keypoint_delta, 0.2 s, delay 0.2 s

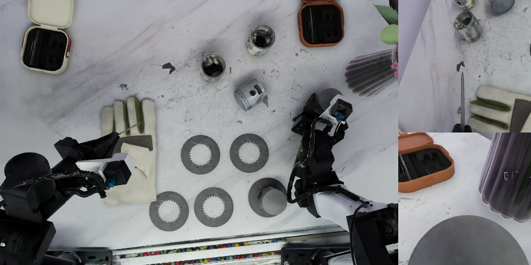R 317 831 109, 38 39 84, 91 1 -41, 57. L -152 672 20, 56 55 62, 34 53 -78, 2. Camera 865, 2 100 5, 100 -2 0

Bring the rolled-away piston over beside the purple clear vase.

R502508497465505512532502484 L500500500499497503502502496
